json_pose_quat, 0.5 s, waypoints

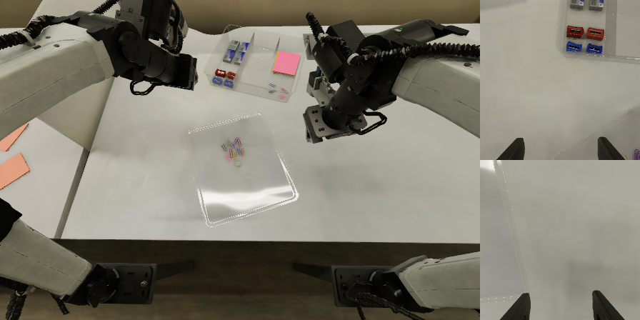R 316 -178 129, 13 1 -99, 23 -97 2, 50. L 464 148 161, 56 -13 -81, -21 -98 1, 56. Camera 64 -2 552, 41 2 -91, 1 -100 -2
{"right": {"position": [0.316, -0.178, 0.129], "rotation": [0.001, 0.991, 0.119, 0.064], "gripper": 0.050}, "left": {"position": [0.464, 0.148, 0.161], "rotation": [0.038, 0.947, -0.099, 0.302], "gripper": 0.056}}

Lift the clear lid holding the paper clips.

{"right": {"position": [0.333, -0.121, 0.078], "rotation": [0.005, 0.990, 0.142, 0.017], "gripper": 0.035}, "left": {"position": [0.539, 0.079, 0.127], "rotation": [0.046, 0.928, -0.115, 0.350], "gripper": 0.045}}
